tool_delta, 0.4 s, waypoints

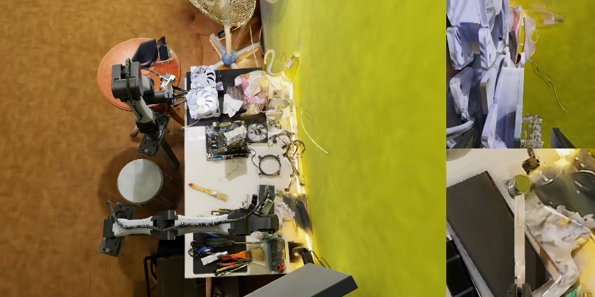R 169 1188 95, 47 82 33, 80 -23 -56, 6. L -173 1179 608, 99 6 11, 6 -100 2, 57. Camera 1255, 0 96 29, 100 0 0

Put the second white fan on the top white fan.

R499499502501500500494 L500500500500500500501
